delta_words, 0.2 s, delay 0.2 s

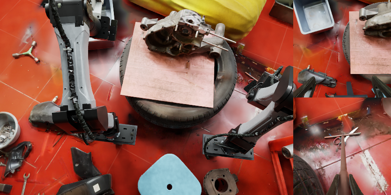R 549 880 385, 50 72 48, 65 5 -76, 18. L -155 532 444, 7 87 49, 99 0 -14, 93. Camera 1066, 0 93 36, 100 0 0

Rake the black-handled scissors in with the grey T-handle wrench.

R left 19 down 19 near 23 tipnear 5 ccw 1 tipleft 4 close 12 L right 0
